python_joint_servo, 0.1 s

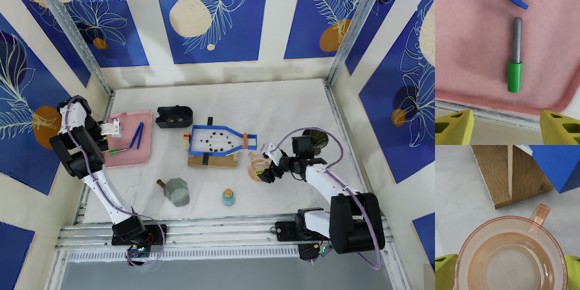R joints 4 67 26 -16 -43 -44, 243 -172 82, 35 72 -60, 89 -45 -2, 82. L joints 27 123 105 -72 2 103, 372 491 78, 1 -2 -100, -96 -27 0, 51. Camera -177 -33 935, 52 4 -86, -1 -100 -5
right.servo_j([0.078, 1.164, 0.462, -0.277, -0.749, -0.772])
right.gripper.move(0.082)
left.servo_j([0.474, 2.149, 1.831, -1.260, 0.033, 1.789])
left.gripper.move(0.051)

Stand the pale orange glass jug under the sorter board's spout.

right.servo_j([0.117, 1.287, 0.539, -0.155, -0.761, -0.726])
right.gripper.move(0.068)
left.servo_j([0.475, 2.149, 1.832, -1.260, 0.033, 1.789])
left.gripper.move(0.052)
